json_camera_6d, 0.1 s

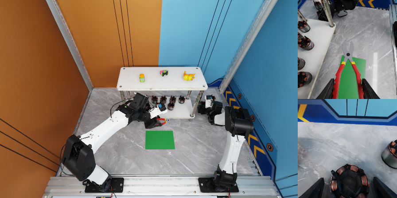R 428 48 1089, -9 -39 91, 99 -8 7, 79. L 58 125 766, 74 32 59, 20 73 -65, 46. Camera 874, 0 -66 -76
{"right": {"position": [0.428, 0.048, 1.089], "rotation": [-0.052, -0.916, -0.398, 0.994, -0.085, 0.066], "gripper": 0.079}, "left": {"position": [0.058, 0.125, 0.766], "rotation": [0.644, -0.597, -0.478, 0.199, 0.734, -0.649], "gripper": 0.046}}

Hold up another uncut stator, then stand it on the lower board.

{"right": {"position": [0.428, 0.050, 1.089], "rotation": [-0.050, -0.917, -0.397, 0.994, -0.083, 0.065], "gripper": 0.080}, "left": {"position": [0.058, 0.125, 0.766], "rotation": [0.643, -0.597, -0.479, 0.198, 0.734, -0.650], "gripper": 0.045}}
